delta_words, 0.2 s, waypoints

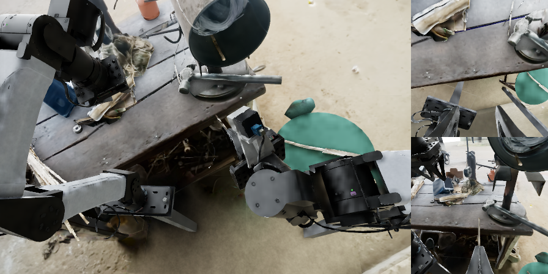R -17 445 209, -54 27 80, 83 4 55, 1. L -276 457 342, -1 96 28, 93 -9 35, 44. Camera 708, -14 90 42, 99 15 0

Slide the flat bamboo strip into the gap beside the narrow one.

R right 43 up 55 away 33 tipaway 2 cw 2 tipright 3 close 1 L left 33 up 33 away 48 tipaway 8 cw 16 tipleft 4 open 1
